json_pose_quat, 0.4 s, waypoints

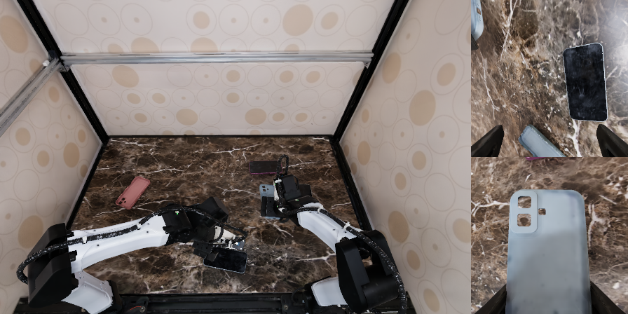R 313 -204 78, 48 18 -86, 1 -98 -20, 75. L 183 -14 131, 24 -37 -90, -87 32 -36, 94. Camera -130 -54 900, 64 -2 -77, -1 -100 1
{"right": {"position": [0.313, -0.204, 0.078], "rotation": [0.098, -0.964, 0.019, -0.246], "gripper": 0.075}, "left": {"position": [0.183, -0.014, 0.131], "rotation": [0.003, 0.537, -0.813, 0.226], "gripper": 0.094}}

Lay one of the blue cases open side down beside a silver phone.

{"right": {"position": [0.321, -0.222, 0.034], "rotation": [-0.004, -0.959, -0.003, -0.284], "gripper": 0.056}, "left": {"position": [0.150, -0.027, 0.095], "rotation": [-0.001, 0.618, -0.785, 0.034], "gripper": 0.095}}
